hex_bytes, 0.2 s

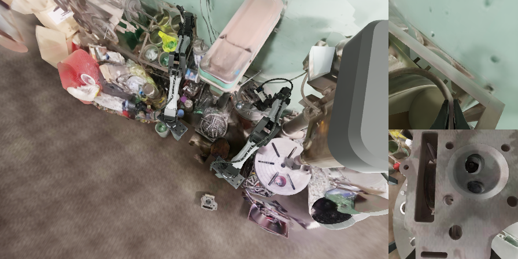R 408 1151 488, -38 82 43, 77 3 63, 52. L -58 1092 1081, -10 39 91, 94 -25 21, 7. Camera 1680, 0 97 25, 100 0 0

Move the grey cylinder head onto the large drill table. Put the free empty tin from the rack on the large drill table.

8008008007F78027FAE287EB7FF8057FF7EA7FBFFF
